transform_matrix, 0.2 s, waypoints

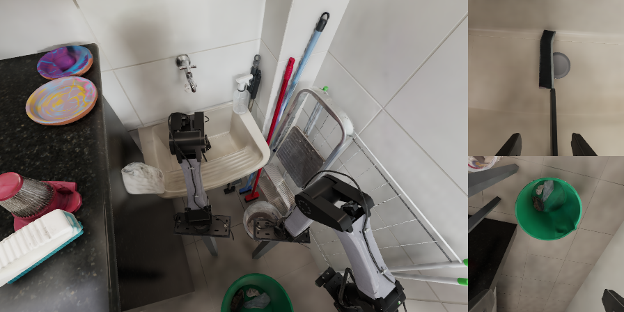R -202 -279 267, -8 11 -99, -79 -61 -1, 92. L 388 228 152, 41 15 -90, 46 -88 7, 43. Camera -182 39 1055, 51 1 -86, 6 -100 2
right matrix: 0.607 -0.791 -0.077 -0.202 -0.783 -0.612 0.111 -0.279 -0.135 -0.007 -0.991 0.267; gripper: 0.092
left matrix: 0.786 0.464 0.410 0.388 0.444 -0.884 0.148 0.228 0.431 0.066 -0.900 0.152; gripper: 0.043

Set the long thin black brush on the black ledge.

left matrix: 0.789 0.454 0.415 0.394 0.447 -0.887 0.121 0.223 0.423 0.090 -0.902 0.150; gripper: 0.042
